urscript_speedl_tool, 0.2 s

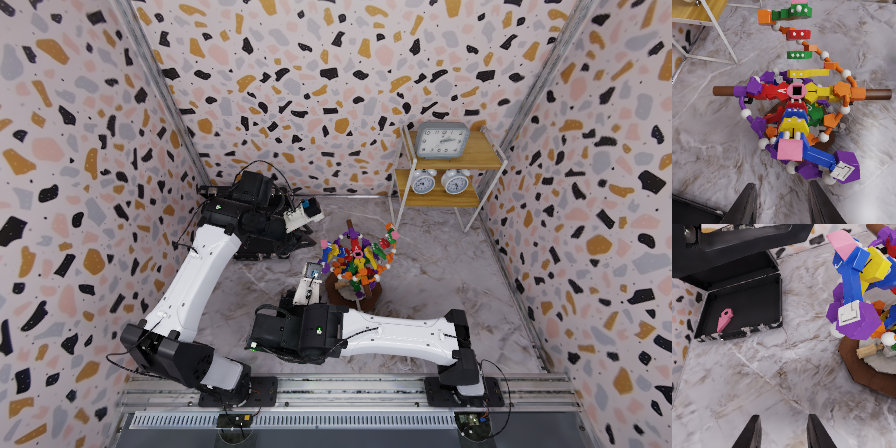R -73 615 295, -15 54 83, 95 30 -2, 27. L -55 562 418, 70 66 25, 26 9 -96, 34. Camera 879, 2 77 64, 100 -2 0

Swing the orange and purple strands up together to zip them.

speedl(in_tool([0.000, 0.000, 0.000, 0.00, 0.00, 0.00]), a=5) # right
rq_move(180) # right
speedl(in_tool([0.001, 0.002, 0.000, 0.00, 0.00, 0.00]), a=5) # left
rq_move(162) # left
